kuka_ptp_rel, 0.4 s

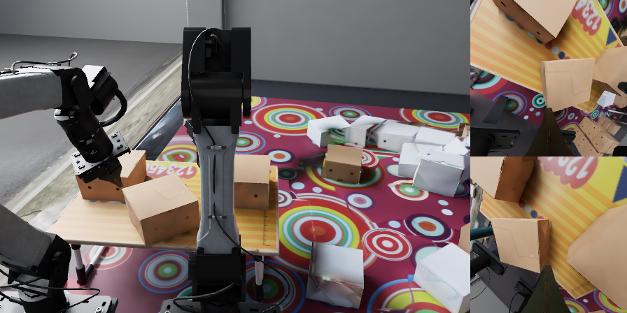R joints 3 102 84 -74 -18 -31, 317 -77 127, -5 31 -95, 54 -79 -29, 0. L joints -13 62 51 -60 7 -45, 216 75 136, 28 -20 -94, 47 -82 32, 0. Camera -430 -195 579, 86 5 -50, 6 -100 0

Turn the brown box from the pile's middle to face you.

R: PTP_REL {A1 0.73, A2 -0.07, A3 -1.66, A4 1.59, A5 0.01, A6 0.20}
L: PTP_REL {A1 0.02, A2 -0.06, A3 -1.31, A4 1.10, A5 -0.09, A6 -0.69}
